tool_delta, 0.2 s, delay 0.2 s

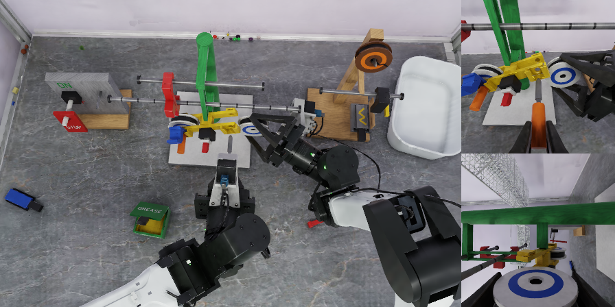R 46 669 295, -84 -10 54, -12 99 0, 63. L -6 647 193, 7 35 93, 100 0 -7, 14. Camera 817, 0 94 33, 100 0 0

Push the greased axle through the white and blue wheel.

R496497509501499498494 L500500500500500500486
